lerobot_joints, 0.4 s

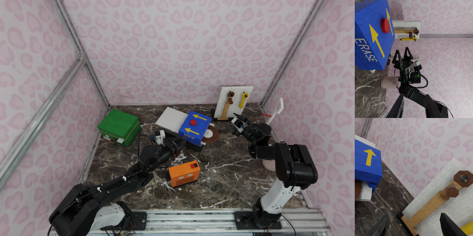R joints -7 103 41 61 -42 -37, 458 -238 182, 81 59 -2, 49 -65 58, 67. L joints -39 70 28 42 11 -90, 284 32 247, 64 -77 0, 1 0 100, 29. Camera -111 64 887, 64 -1 -77, -1 -100 0
{"right_j1.pos": -6.8, "right_j2.pos": 103.1, "right_j3.pos": 41.2, "right_j4.pos": 60.6, "right_j5.pos": -42.4, "right_j6.pos": -37.0, "right_grip.pos": 73, "left_j1.pos": -39.3, "left_j2.pos": 69.9, "left_j3.pos": 27.8, "left_j4.pos": 42.2, "left_j5.pos": 10.6, "left_j6.pos": -89.6, "left_grip.pos": 31}

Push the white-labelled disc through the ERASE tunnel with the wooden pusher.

{"right_j1.pos": -6.0, "right_j2.pos": 100.0, "right_j3.pos": 43.5, "right_j4.pos": 55.6, "right_j5.pos": -38.0, "right_j6.pos": -59.0, "right_grip.pos": 74, "left_j1.pos": -39.3, "left_j2.pos": 69.9, "left_j3.pos": 27.8, "left_j4.pos": 42.2, "left_j5.pos": 10.6, "left_j6.pos": -89.6, "left_grip.pos": 33}
